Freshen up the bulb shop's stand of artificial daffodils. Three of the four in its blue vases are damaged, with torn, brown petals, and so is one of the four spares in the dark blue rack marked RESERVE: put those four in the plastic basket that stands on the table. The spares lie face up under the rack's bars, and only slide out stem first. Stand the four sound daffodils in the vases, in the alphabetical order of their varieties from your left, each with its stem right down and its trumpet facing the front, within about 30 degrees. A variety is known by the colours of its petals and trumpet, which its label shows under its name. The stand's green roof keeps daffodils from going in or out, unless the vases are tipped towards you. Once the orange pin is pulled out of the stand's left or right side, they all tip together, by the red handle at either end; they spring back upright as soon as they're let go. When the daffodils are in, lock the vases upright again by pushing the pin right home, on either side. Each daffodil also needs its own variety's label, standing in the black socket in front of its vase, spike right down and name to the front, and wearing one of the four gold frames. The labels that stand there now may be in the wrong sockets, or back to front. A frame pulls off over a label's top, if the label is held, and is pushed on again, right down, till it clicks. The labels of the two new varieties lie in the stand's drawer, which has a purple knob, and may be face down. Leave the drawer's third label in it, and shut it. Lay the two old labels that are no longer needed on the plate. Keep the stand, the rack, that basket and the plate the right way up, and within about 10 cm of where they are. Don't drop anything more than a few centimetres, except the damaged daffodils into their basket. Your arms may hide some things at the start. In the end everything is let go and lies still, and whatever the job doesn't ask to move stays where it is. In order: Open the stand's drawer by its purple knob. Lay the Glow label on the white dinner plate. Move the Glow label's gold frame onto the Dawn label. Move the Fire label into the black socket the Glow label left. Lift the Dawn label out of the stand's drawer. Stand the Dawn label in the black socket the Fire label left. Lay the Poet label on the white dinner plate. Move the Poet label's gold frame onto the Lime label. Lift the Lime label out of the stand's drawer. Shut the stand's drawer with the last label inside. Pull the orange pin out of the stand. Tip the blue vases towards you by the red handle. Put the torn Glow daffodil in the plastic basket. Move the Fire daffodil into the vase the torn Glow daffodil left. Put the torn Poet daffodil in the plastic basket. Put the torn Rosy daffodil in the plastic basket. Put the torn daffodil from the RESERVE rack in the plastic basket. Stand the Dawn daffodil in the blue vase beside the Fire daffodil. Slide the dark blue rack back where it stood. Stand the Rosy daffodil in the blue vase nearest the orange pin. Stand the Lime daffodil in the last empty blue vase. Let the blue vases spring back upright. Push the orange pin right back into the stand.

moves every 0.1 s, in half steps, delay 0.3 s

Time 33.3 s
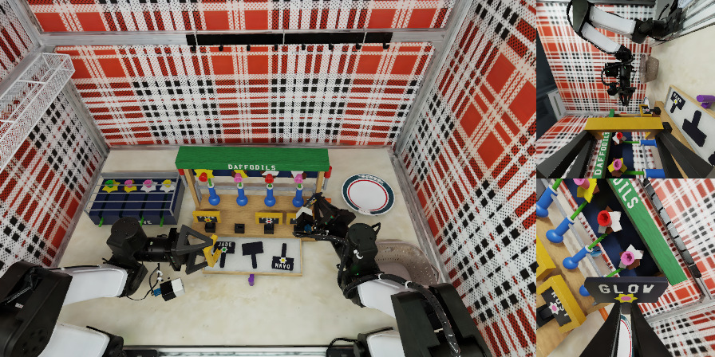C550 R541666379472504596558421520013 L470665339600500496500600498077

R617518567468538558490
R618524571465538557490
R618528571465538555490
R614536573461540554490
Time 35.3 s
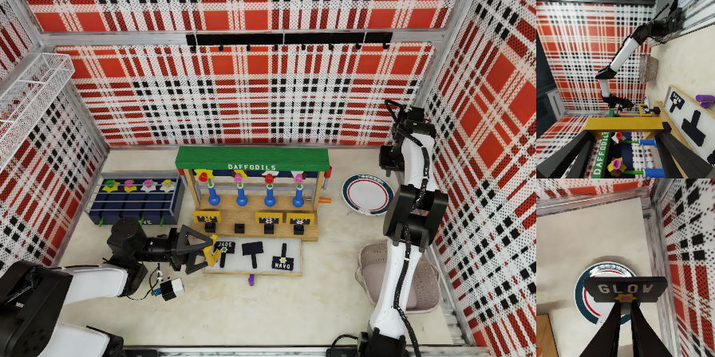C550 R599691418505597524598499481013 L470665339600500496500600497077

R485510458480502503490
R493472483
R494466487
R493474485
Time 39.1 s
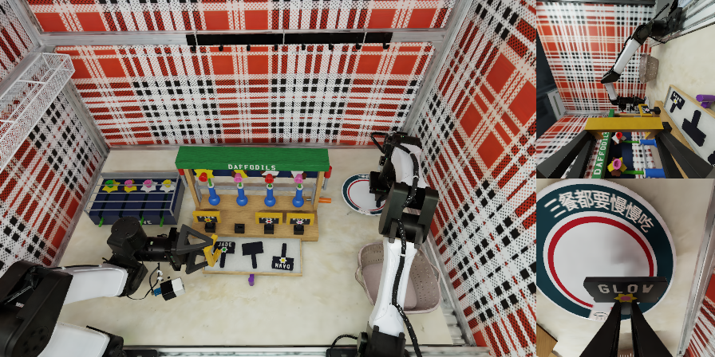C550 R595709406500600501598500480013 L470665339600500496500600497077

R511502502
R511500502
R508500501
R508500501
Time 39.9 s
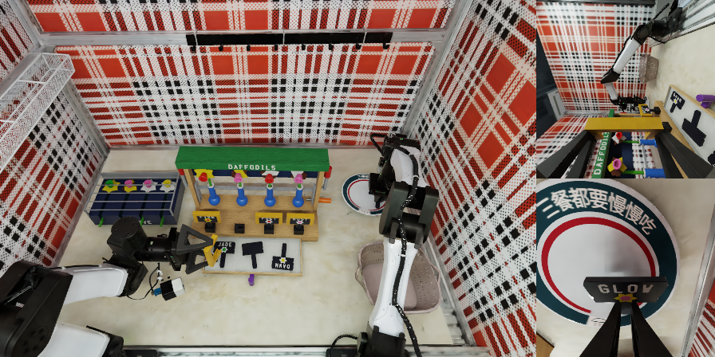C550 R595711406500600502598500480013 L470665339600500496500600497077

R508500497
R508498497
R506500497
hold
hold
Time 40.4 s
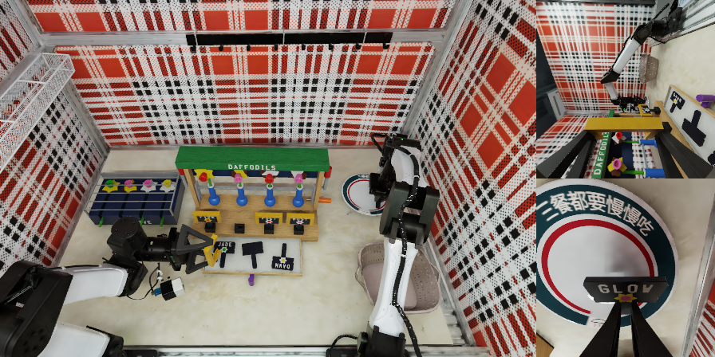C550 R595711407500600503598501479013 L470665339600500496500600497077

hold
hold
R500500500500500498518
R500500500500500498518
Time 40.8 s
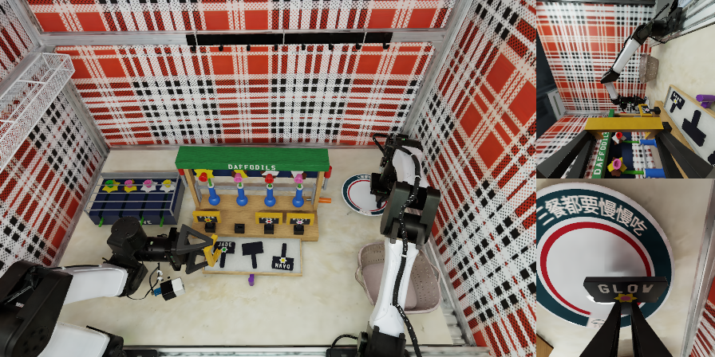C550 R596711406500600503598501479013 L470665339600500496500600497077

R500500500500500500515
hold
hold
hold
R498482500 L479500520500490500490
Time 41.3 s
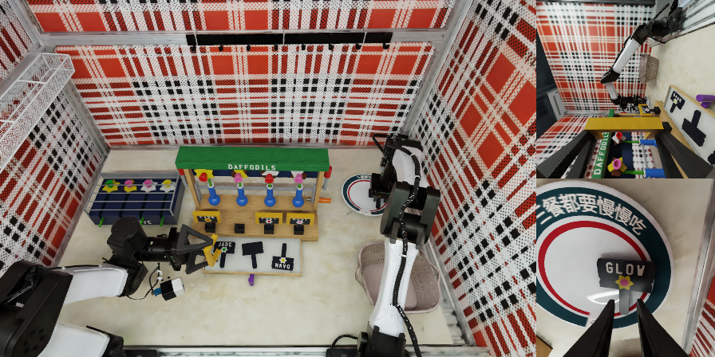C550 R596711406500600503598500479029 L470665339600500496500600497077

R498464500 L457500542500478500490
R498448500 L441500557500470500490
R487432498504498499500 L436500554500470500490
R478430492504496499500 L436500550500470500490
R469428485 L435500548500470500490
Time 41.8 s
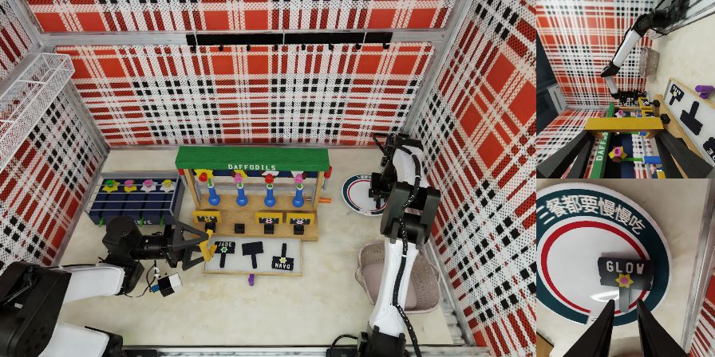C550 R596708407501600504598500479029 L464665345600500507500600497077

R458420483508494499500 L434500542502472500490
R444418479514490498500 L432500538502472500490
R435416477518488497500 L431500536502472500490
R450434492518490497500 L451500523500480500490
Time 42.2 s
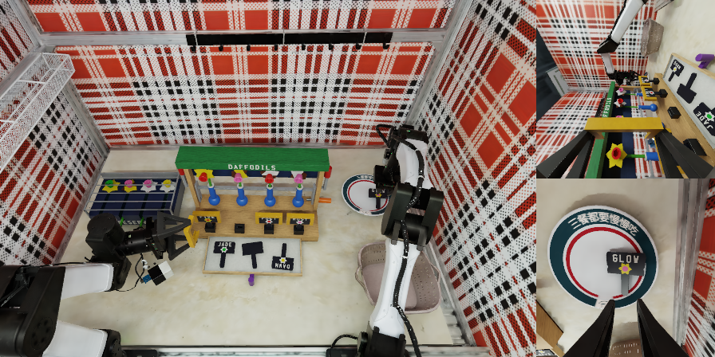C550 R595698406501600506598500479029 L453665354597500525500600497077

R457442495522492498500 L450502519500482500490
R455454486520492499500 L445502520500478500490
R444452469520490499500 L429502525500474500490
R451452488522492498500 L450502515500480500490
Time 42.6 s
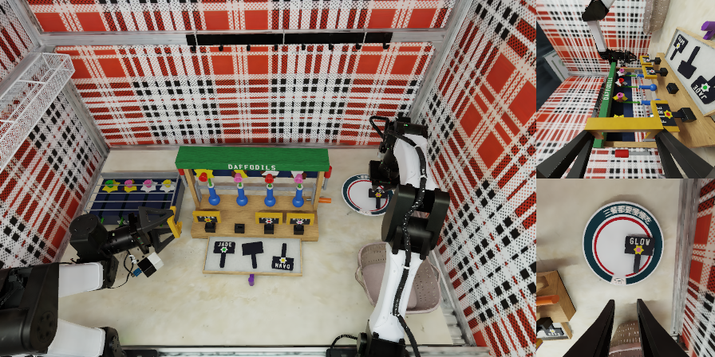C550 R587686401503599514599500484029 L442665360592500538501600498077

R451448486526492499500 L449502513500480500490
R453458478526492499500 L443502512500478500490
R444464461524490500500 L425502515500472500490
R453466478520492501500 L445502510500480500490
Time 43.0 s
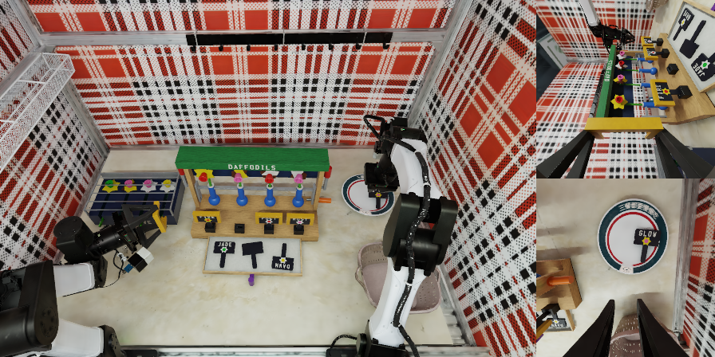C550 R581679394503598521599499489029 L432665364586500551501600498077

R454466480525490502500 L446500505500480500490
R454478471525490502500 L440500504500478500490
R444486449525488504500 L424500505500472500490
R454480469523490504500 L445500501500480500490
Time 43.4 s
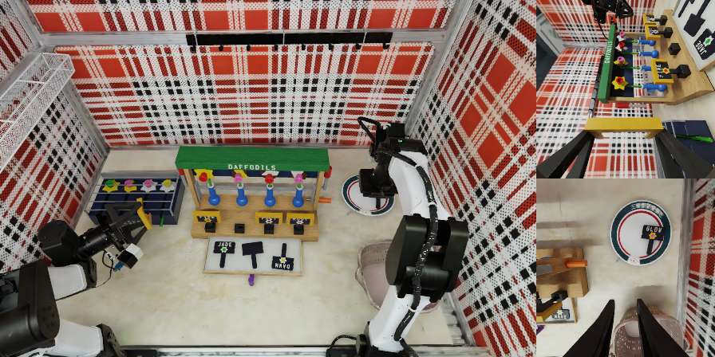C550 R574673386503595530600499493029 L421665366578500562501600498077

R457482473527490503500 L475500498500492500490
R458496469527490503500
R448510448525488504500
R458498469523490504500
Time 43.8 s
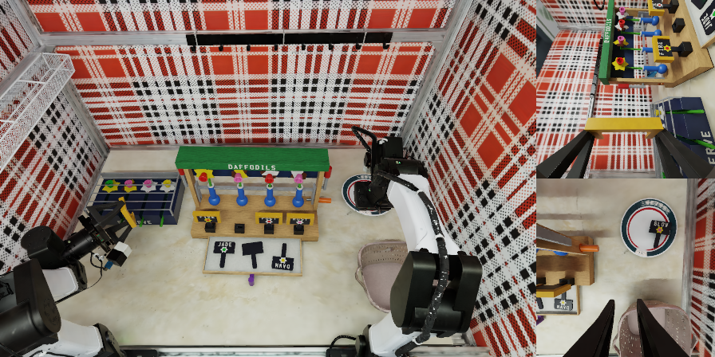C550 R569671376502592539600499497029 L411665367570500572501600498077

R463498476527490505500
R465512474527490505500
R457530453525488506500
R463514472523490506500
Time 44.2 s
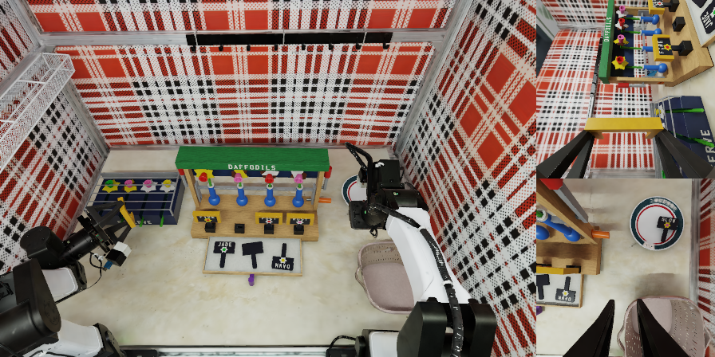C550 R563673365500588547600499502029 L411665367570500572501600498077

R456510483527490503500
R449518487528490499500
R450524480524492498500
R447498509525500494500
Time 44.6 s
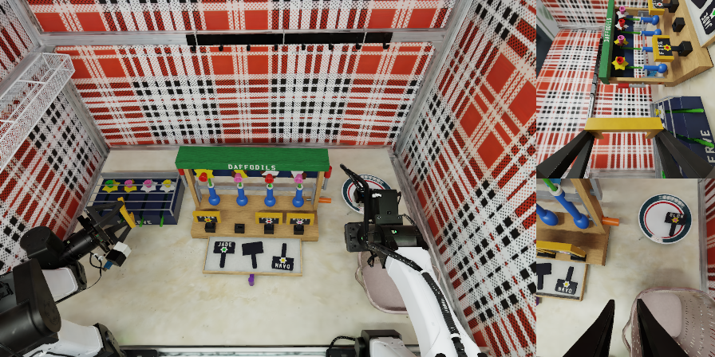C550 R559678355496584555600499508029 L411665367570500571502600498077

R440472543527508489500
R429464559526512485500
R450466553524516488500
R453454557529520493500
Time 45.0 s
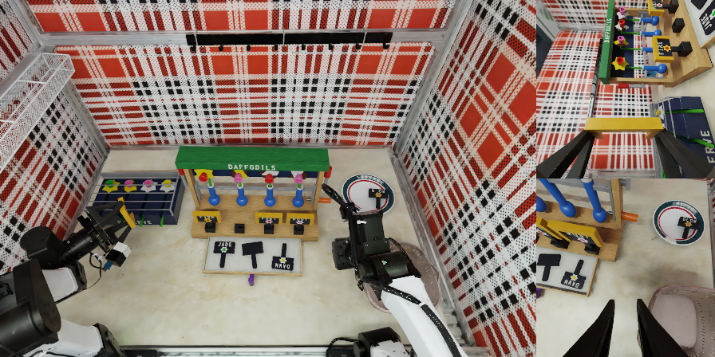C550 R548682351494578562599495516029 L411665367570500571502600498077

R447446558534518496500
R425442562534514498500
R442452553529514501500
R441456547529514503500
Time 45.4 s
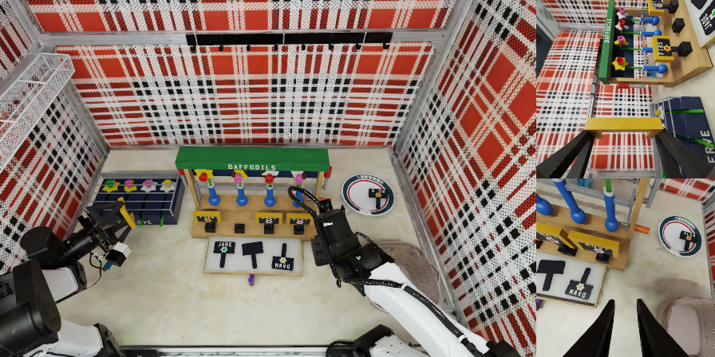C550 R539681355502575566598485514029 L411665367570500571502600498077

R433456544529512505500
R413458546531510505500
R432462540526510508500
R431466536526510510500
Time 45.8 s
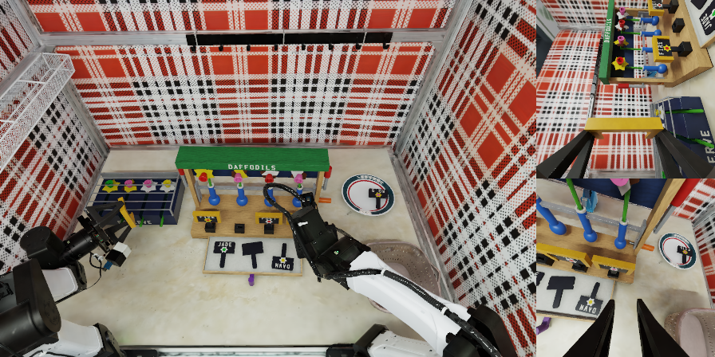C550 R529677360505568573598481511029 L411665367570500571502600498077

R425466533528510511500
R404470533528508511500
R424474528524508510500
R425476525524508512500
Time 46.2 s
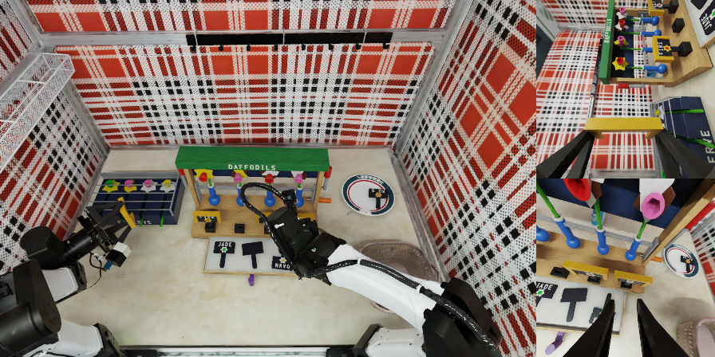C550 R518675364505562578598481509029 L411665367570500571502600498077

R421478524524508512500
R403484523525506514500
R422486520520506513500
R423492515521506515500
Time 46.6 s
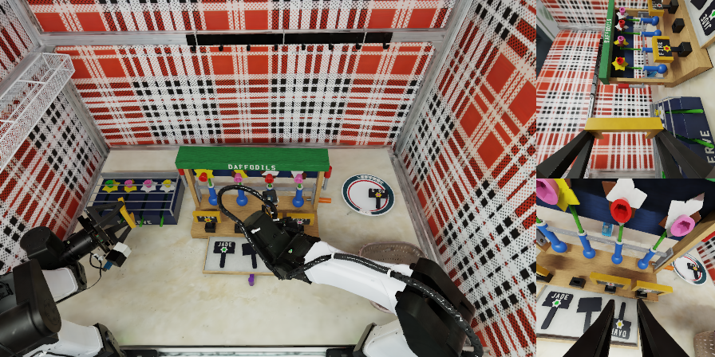C550 R506675366504556583598481507029 L411665367570500571502600498077

R419494514523508514500
R401502513523506514500
R420502510519506513500
R426506509519506515500
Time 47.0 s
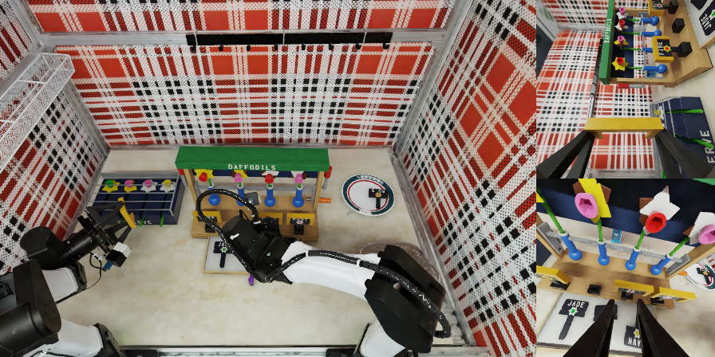C550 R495676367503550586598484506029 L411665367570500571502600498077

R424508509519506517500
R408520508519506517500
R423518503517504513500
R430524504515506514500
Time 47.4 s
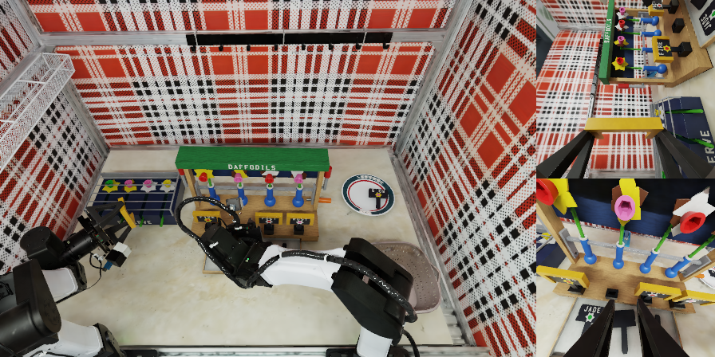C550 R484679367502545589599486505029 L411665367570500571502600498077

R430528506515506516500
R422536507515506516500
R435534501513504514500
R445532499512504512500
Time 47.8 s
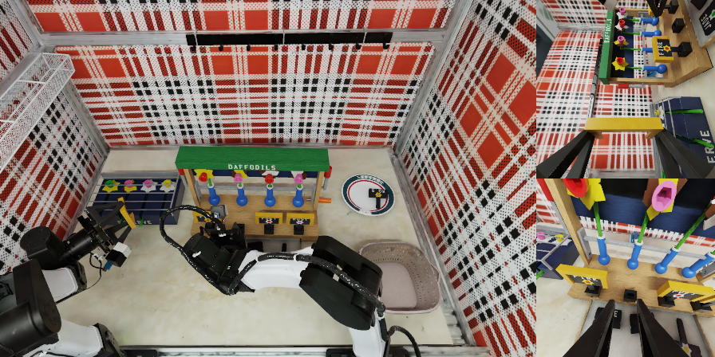C550 R473685368500541591599489505029 L411665367570500571502600498077

R452524502513504514500
R454524504512504512500
R460526501510504510500
R464522500508504509500
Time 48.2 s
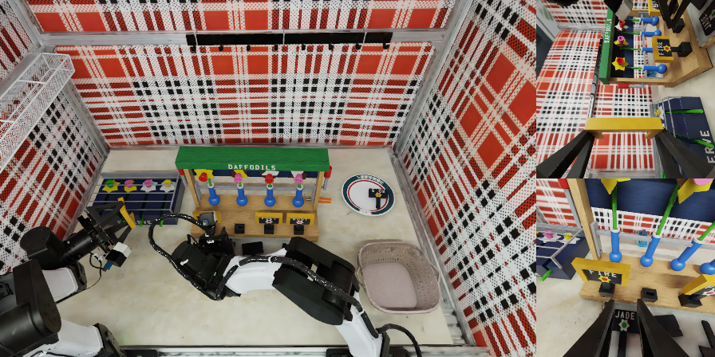C550 R465692368499538592600492504029 L411665367570500571502600498077

R467518500508504509500
R469516499508504509500
R473518499507502507500
R473520499507502507500
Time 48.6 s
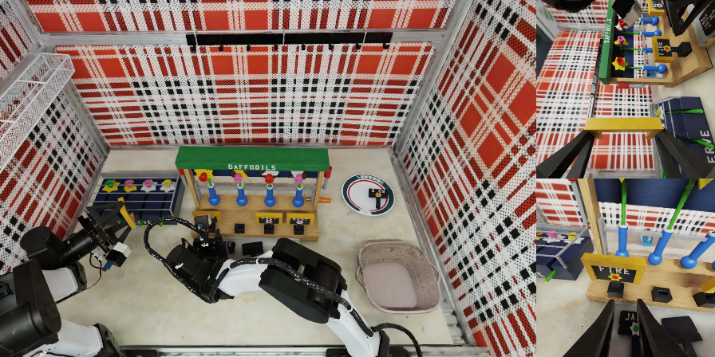C550 R462694368499537593600494504029 L411665367570500571502600498077

R473520497507502505500
R475516496507502505500
R481512495505502505500
R485510496505502503500
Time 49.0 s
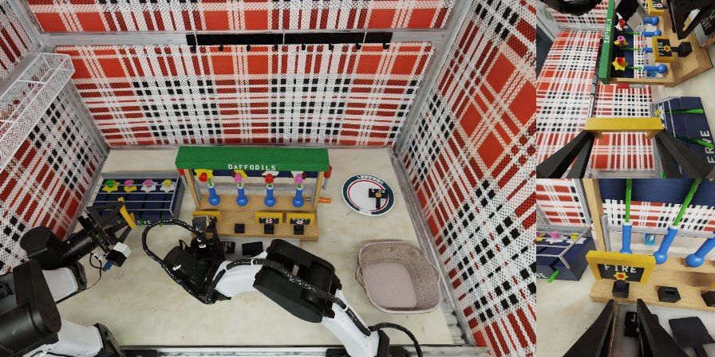C550 R460696369498536593600495504029 L411665367570500571502600498077

R487508498505502503500
R487508498505502503500
R487508498505502503500
R489508496
R493506497
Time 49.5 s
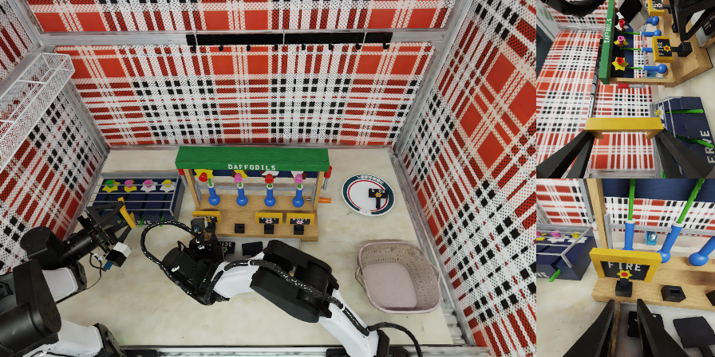C550 R459697369498535594600496504029 L411665367570500571502600498077

R496502499
hold
hold
hold
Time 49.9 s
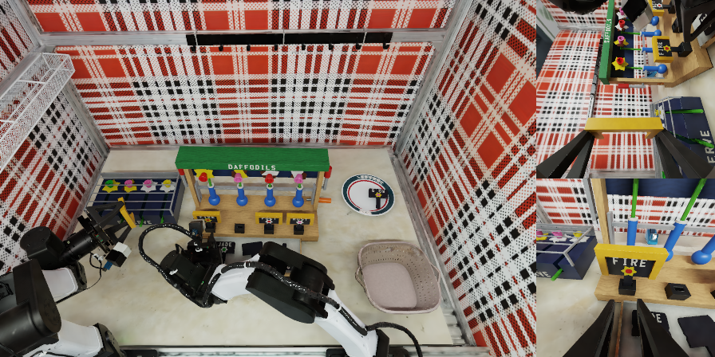C550 R457698368498534594600496503029 L411665367570500571502600498077

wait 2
R505506517500504500500
R507508531500508502500
R509508539500510502500
R513506542500510502500
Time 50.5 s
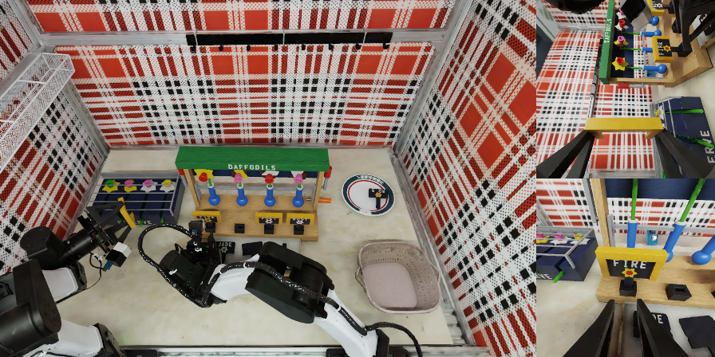C550 R457698368498533594600497503029 L411665367570500571502600498077

R515504540500510502500
R512506532500508500500
R508506525500506500500
R510506523500506500500
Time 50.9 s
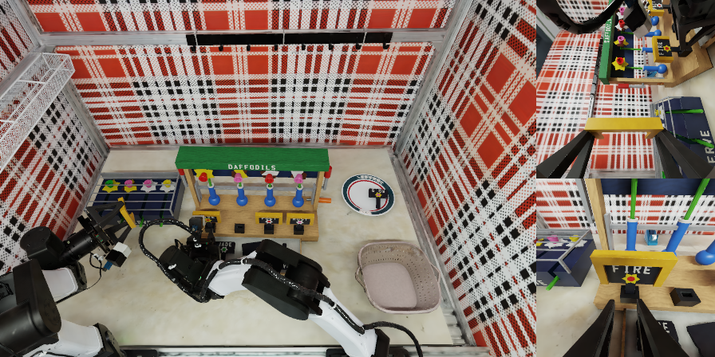C550 R457699373501533594600499499029 L411665367570500571502600498077

R510506525500506500500
R511504527500506500500
R510504523
R511504516
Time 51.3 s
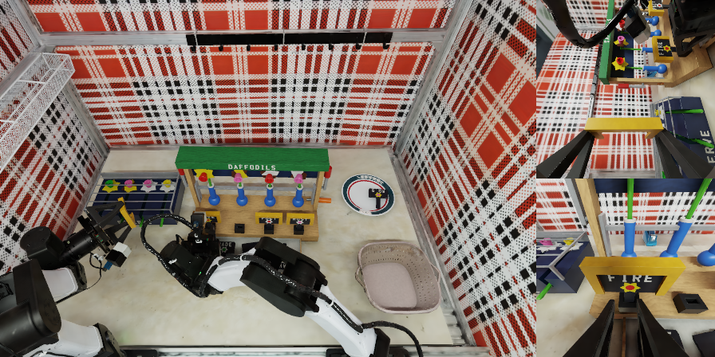C550 R457700376503532595600500497029 L411665367570500571502600498077

R510502510
R508502509
R508502509
R508502509
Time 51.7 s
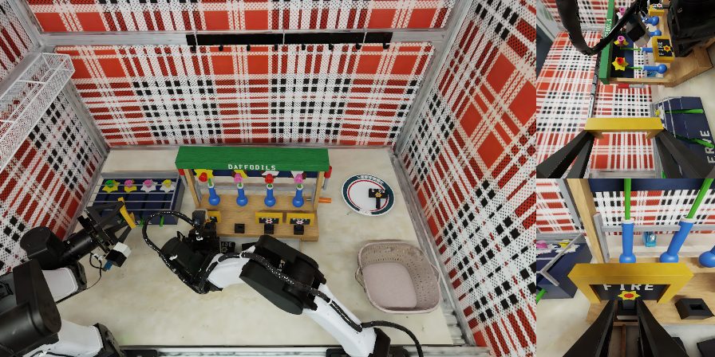C550 R457700378504532595600501496029 L411665367570500571502600498077

R507502507
R505502505
hold
hold
hold
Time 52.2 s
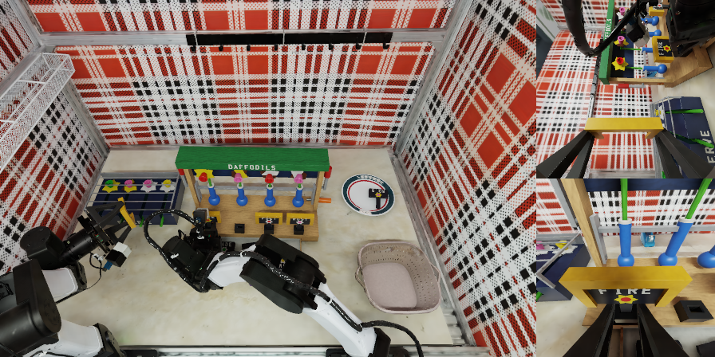C550 R458700379505532595600501495029 L411665367570500571502600498077

R500502498500500498470
R500502498500500498470
R500500498500500498488
R500500498500500498488
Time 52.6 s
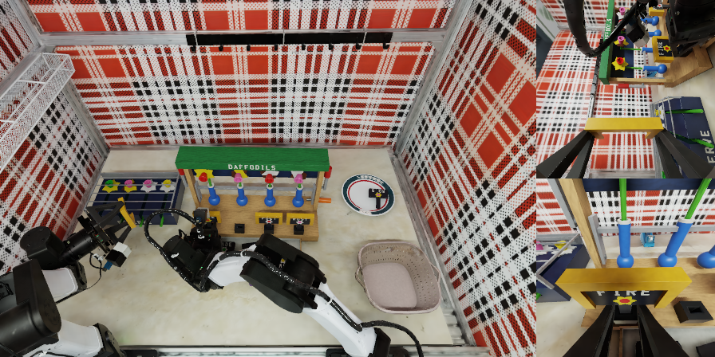C550 R458700379505532595600501494013 L411665367570500571502600498077

R500500498500500498488
hold
hold
hold
hold
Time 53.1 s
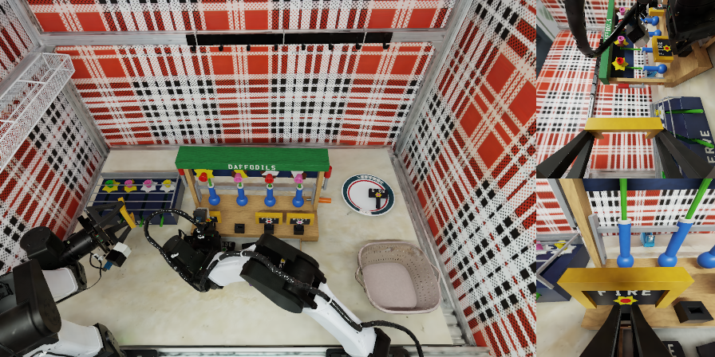C550 R458700379505532594600500494013 L411665367570500571502600498077

R502496502
R503492506500502502490
R501484506501502504490
R501474504503502506490
R501466504503502508490
R503456506504502510490
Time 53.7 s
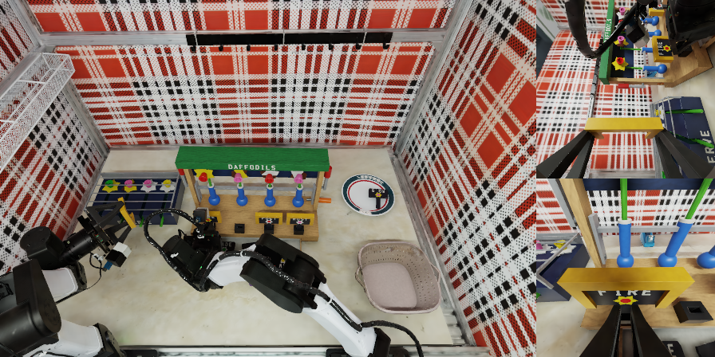C550 R458700379505533594600500494013 L411665367570500571502600498077

R503444506504502510490
R503430506506502509490
R503432506506502509490
R503434506506502511490
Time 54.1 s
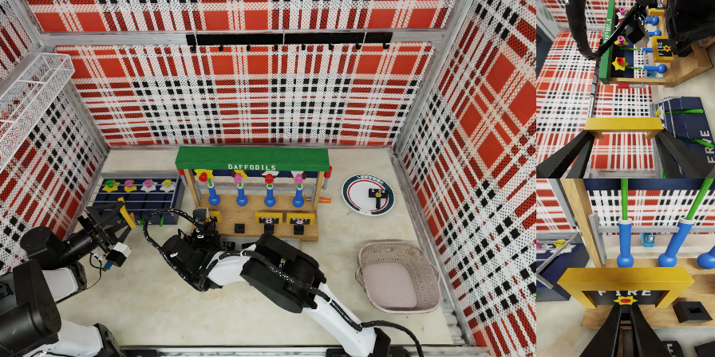C550 R458700379506533594600499494013 L411665367570500571502600498077

R503440506506502511490
R503444506506502511490
R503446506506502511490
R503446506506502511490
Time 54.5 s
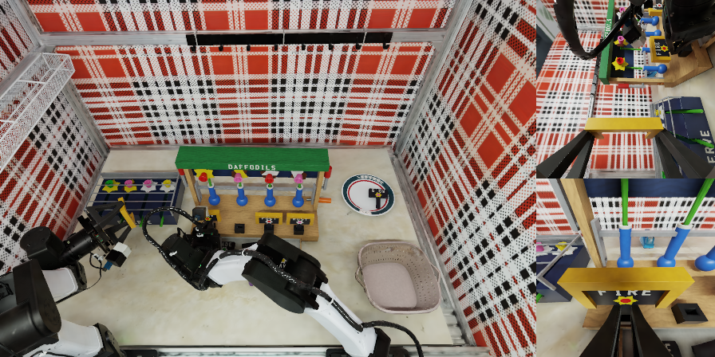C550 R458698379505533594600499495013 L411665367570500571502600498077

R503452506504502510490
R503468504503502508490
R502490502
R498508498
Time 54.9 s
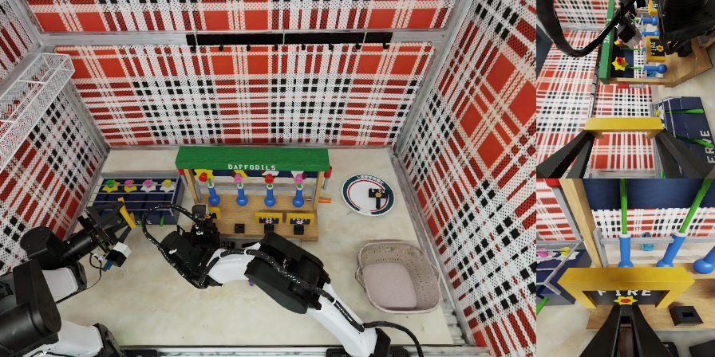C550 R458693379505532595600503494013 L411665367570500571502600498077

R497512496
R497512496
R498512498
R498512498
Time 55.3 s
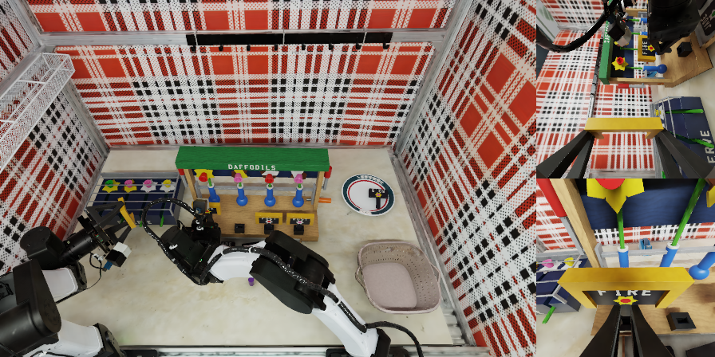C550 R459690380505531595600505493013 L411665367570500571502600498077

R498512498
R498512498
R500510500
R500510500
R500510500
R500510500
R498510500
R498508500
R498504500
hold
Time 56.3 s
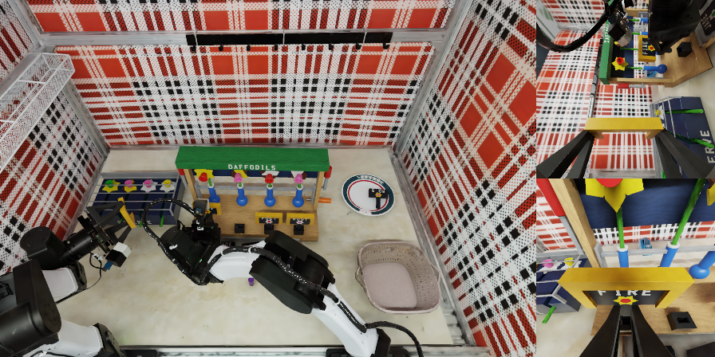C550 R459691380505531595600504493013 L411665367570500571502600498077

R498496500
R498496500
R505484473
R513472447500498502490
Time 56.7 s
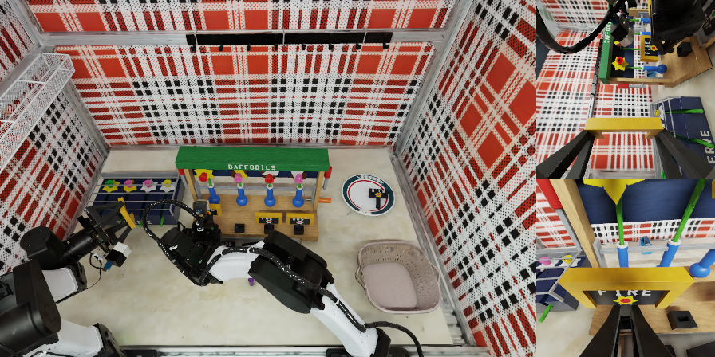C550 R459692380505531595600504493013 L411665367570500571502600498077

R517470446
R541458454
R567448474508502509490
R590450482508504509490
R592452490510502512490
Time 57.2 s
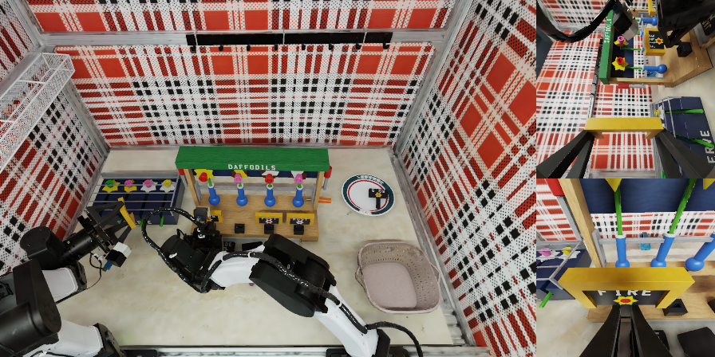C550 R460693373504533594600501496013 L411665367570500571502600498077

R584456495510502512490
R573462498510500512490
R541472513508498511490
R517480526506496509490
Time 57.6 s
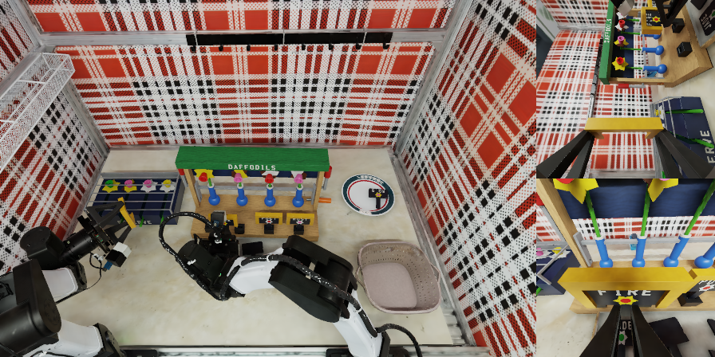C550 R476690370506532595600502494013 L411665367570500571502600498077

R501482526505496507490
R498492523503496506490
R495500519502494502490
R495508519
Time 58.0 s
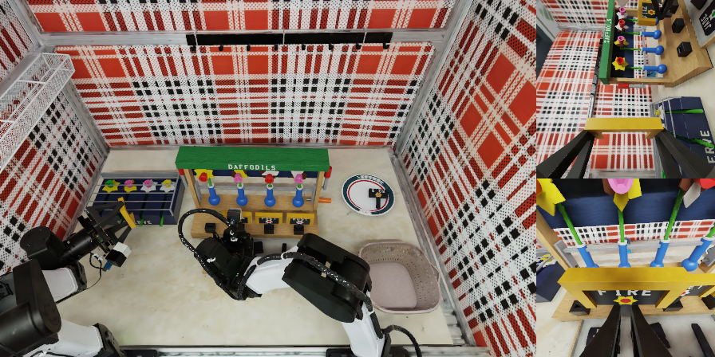C550 R481689373506530595600505492013 L411665367570500571502600498077

R496510521
R495504515
R494504511500496500490
R491504508
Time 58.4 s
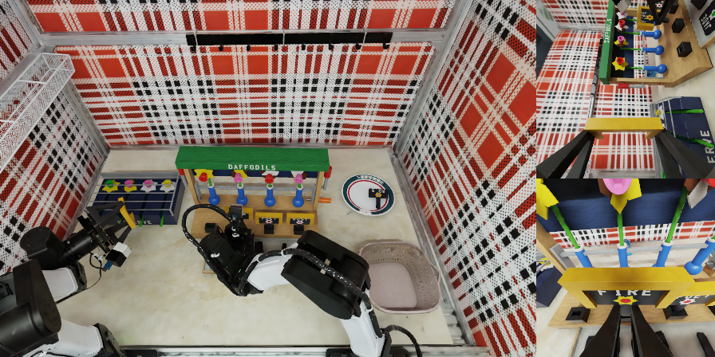C550 R482690376505530595600505493013 L411665367570500571502600498077

R491508508500496500490
R495506505
R495502505
R495494505
